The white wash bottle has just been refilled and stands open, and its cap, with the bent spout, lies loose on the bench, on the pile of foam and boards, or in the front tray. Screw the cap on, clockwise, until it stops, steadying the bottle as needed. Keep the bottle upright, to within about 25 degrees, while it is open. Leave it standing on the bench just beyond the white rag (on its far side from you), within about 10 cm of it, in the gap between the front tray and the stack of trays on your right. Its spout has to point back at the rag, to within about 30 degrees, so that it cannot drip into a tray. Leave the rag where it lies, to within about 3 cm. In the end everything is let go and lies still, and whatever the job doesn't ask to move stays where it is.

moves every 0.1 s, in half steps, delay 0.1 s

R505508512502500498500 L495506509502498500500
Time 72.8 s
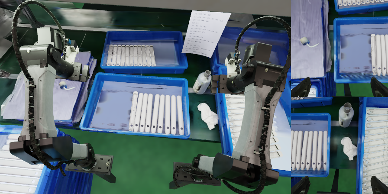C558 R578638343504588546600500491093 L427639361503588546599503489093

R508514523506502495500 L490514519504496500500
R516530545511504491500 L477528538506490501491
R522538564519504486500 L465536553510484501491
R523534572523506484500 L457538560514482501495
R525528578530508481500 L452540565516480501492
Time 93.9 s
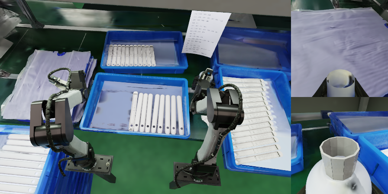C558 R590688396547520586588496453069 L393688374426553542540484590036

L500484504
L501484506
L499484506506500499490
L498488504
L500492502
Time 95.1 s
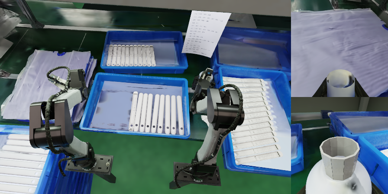C558 R590686396546520587589497454069 L393685375428553544541482589036

R472432460500464496490 L575470535493528468490
R473474464494470497490 L562492518490522473490
R463500465488464497490 L567506510485522471490
R455516466484460497490 L575510507481524468490
R461526469484466499490 L565508506486520473490
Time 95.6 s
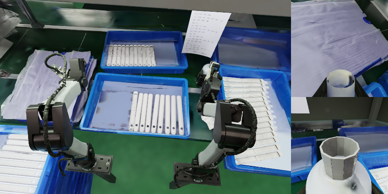C558 R587668391531512594595498469069 L404677383443563553550475583036

R457510468490464499490 L571502506485520471490
R449504464494458497490 L578508501481522468490
R457514470492466497490 L564510500484518473490
R451512466492462497490 L570508500483520469490
R445512465492458497490 L578516493477520466490
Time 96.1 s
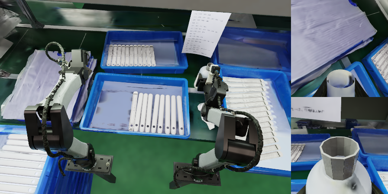C558 R581664386512513598599496488069 L416672386462573557555469577036

R434516454492452497490 L594512492474524462490
R425516451494450497490 L603508489474526458490
R417520451494448499490 L602512479472524456490
R413524450492446499490 L600514471468524457490
R409528448492446497490 L599512467466522457490
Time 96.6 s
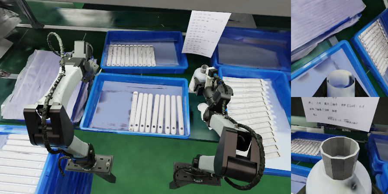C558 R570660379487511599599494514069 L433668386488583554558462572036

R407530446492448497490 L599510463466522455490
R403536445492448497490 L595508459464520455490
R403540445492450499490 L590508456464520457490
R420542457490460499490 L569512462469514469490
R422542459490462499490 L565512460469514471490
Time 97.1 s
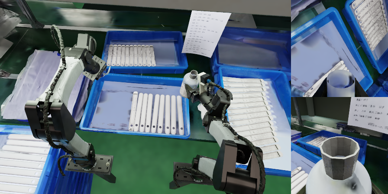C558 R555659371460510591591491541069 L449664382516589542557457570036

R420540457490464499490 L563510460469514469490
R424542459490466499490 L557508467471512472490
R418544455490466499490 L559506463471512470490
R418546457490466499490 L563504460469512471490
R422548459490470499490 L559504461469512471490
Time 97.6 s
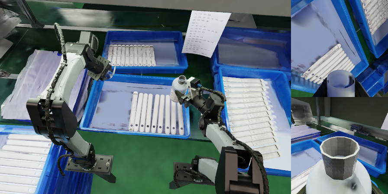C558 R540660365443510581581489558069 L458661376534589530554456571036

R420546457492470497490 L559502461469510471490
R418544459494474497490 L558500457467510469490
R424538463496476496490 L557500459467510471490
R427536464496480498490 L556496457467510471490
R429538468498484498490 L558496455465510471490
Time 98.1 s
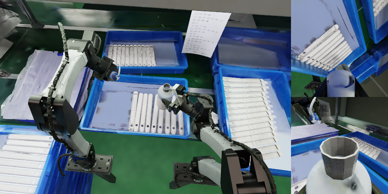C558 R523664358428512568567490573069 L467657371549585517551456573036

R433540472496486496490 L554498457465510473490
R434544476496490496490 L560492452461510469490
R438544480494492497490 L563490446457510466490
R448542485494496499490 L569484440452510462490
R461538489494498499490 L570482435450510460490
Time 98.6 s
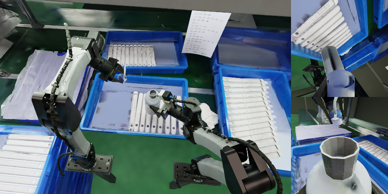C558 R507667351420512558557488581069 L477654364563577502549458577036

R482532496496504498490 L571478437448510461490
R494526501496504498490 L569478438446508461490
R502526500494504499490 L569478440444508461490
R502528500494504499490 L565480440444506463490
R502528500492502499490 L548490453453504472490
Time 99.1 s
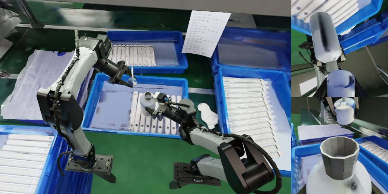C558 R504667351419512558557487581069 L489648354578560482546465582036

R502528498492502499490 L542498458452502476490
R500526496492500499490 L539500462454502478490
R500516496 L539504462454502478490
R500506498 L532506471460502484490
L528506477465502485490
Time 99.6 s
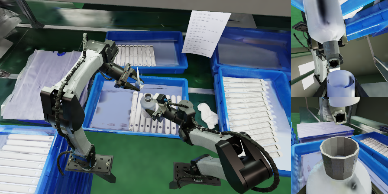C558 R504671350420514558558489581069 L496645347584546471544474586036

L524506482469500485490
L524512482467502487490
L524512482467502487490
L519508486473500490490
L519514486473500490490
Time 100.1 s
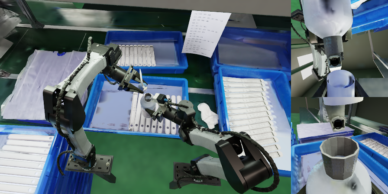C558 R504671350420514559558489581069 L499644345586537466544479587036

L517516486473500490490
L517514484473500490490
L513508487477500492490
L509506489481500494490
L507504491483500493490
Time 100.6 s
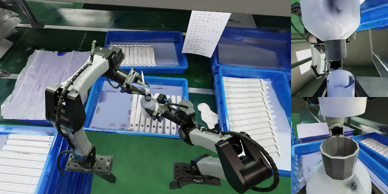C558 R504671350420514559558489581069 L501646344587533464543484589036

L505504491484500495490
L505506490484502495490
L505506490484502495490
L503506490484502497490
L501508494486500499490
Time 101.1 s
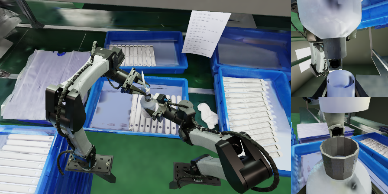C558 R504671350420514559558489581069 L502645343588530463543485589036

L500508498492500501490
L500506498
hold
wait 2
L504506498
L510512495
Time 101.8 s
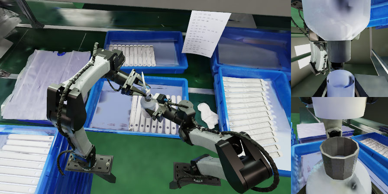C558 R504671350420514559558489581069 L502646342588528461543489590036

L514518495
L516518499
L512512503508498497490
L507506505510498497490
R498494502 L503506506510498497490
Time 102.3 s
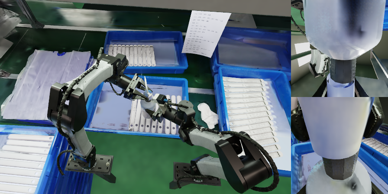C558 R504672350420515558557490581069 L505651341587527459544493590036

R498492502 L500508504510498499490
R498492502 L500510502508498499490
R498492502 L500508504508498499490
R500492502 L500508502508500499490
R500492502 L500502502508500499490
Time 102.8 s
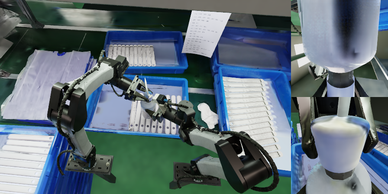C558 R504672350420515558557490581069 L505655342588527460543492590036

R498492502 L500504502508500499490
R498492502 L500508502506500499490
R500494502 L500508504506500499490
R500494502 L500504502506500501490
R500494502
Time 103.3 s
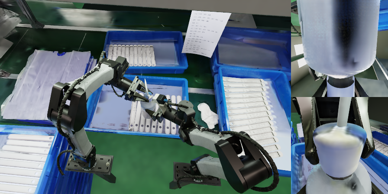C558 R504672350420515558557490581069 L505656342588527460543491590036

R500494502
R500494502 L500502502506500501490
R500494502 L500502502506500501490
R500496502 L500502502506500499490
R500496502
R500496502
hold
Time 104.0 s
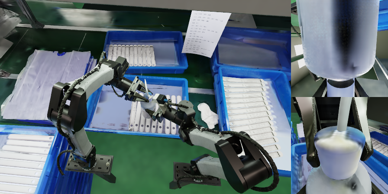C558 R504672350420515558558490581069 L505657342588527461543491590036

hold
L500496500
L500496500
L500496500
L500500500
L500504500
R498500498500496500490 L500510500
R498500498500494498490 L502512502
R498502498500486498490 L502510502
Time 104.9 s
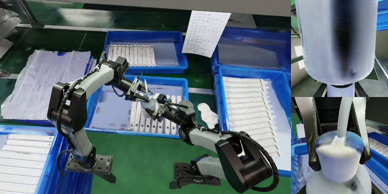C558 R504671351420514559558489581069 L505657342588527461543489590036

R496504496498480498490 L502506502
R493504495498472496490 L500508500
R493504493496466496490 L500508500
R493504491494462497490 L500508498
R493506491494460497490 L498508498
